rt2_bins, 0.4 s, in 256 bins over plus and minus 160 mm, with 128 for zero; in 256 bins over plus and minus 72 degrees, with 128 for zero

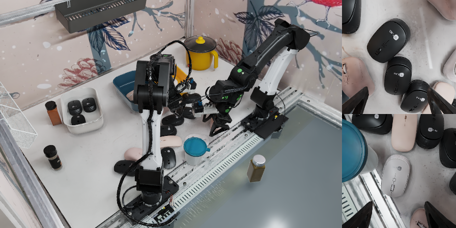R 64 -37 77, 22 41 -89, 88 -47 0, 79. L 231 -6 80, -9 -23 -97, -96 28 2, 88. Camera -421 578 859, 55 -48 -68, -66 -75 -1

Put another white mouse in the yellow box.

0 128 128 128 128 128 128 39 129 128 128 128 128 128 17
